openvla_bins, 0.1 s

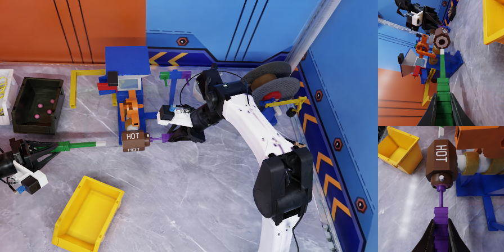R -49 29 812, -75 44 50, -16 -85 51, 20. L -360 61 754, 83 -30 47, -7 78 63, 20. Camera 847, 14 -50 -85

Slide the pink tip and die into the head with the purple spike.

128 128 128 128 128 128 17 128 128 128 128 128 128 20
